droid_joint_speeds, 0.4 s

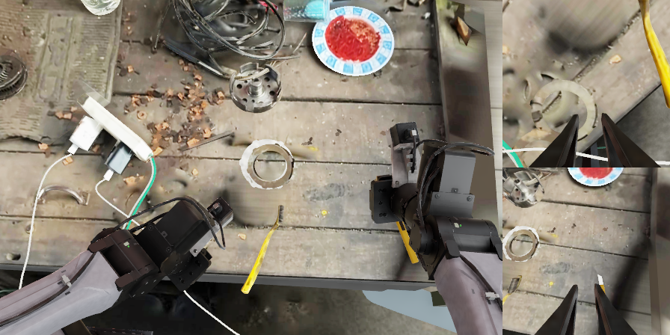R joints -1 66 40 -29 -7 -9, 298 -231 97, 55 11 -82, 19 -98 -1, 25. L joints -45 72 31 -30 0 -1, 178 86 18, 25 -22 -94, -68 -73 -1, 34. Camera 48 -23 811, 35 2 -94, 7 -100 0

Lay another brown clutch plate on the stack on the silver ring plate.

[-0.49, 0.15, 0.06, -0.34, -0.01, -0.64, 0.73, 0.01, 0.05, -0.04, 0.08, 0.01, 0.00, 0.63]
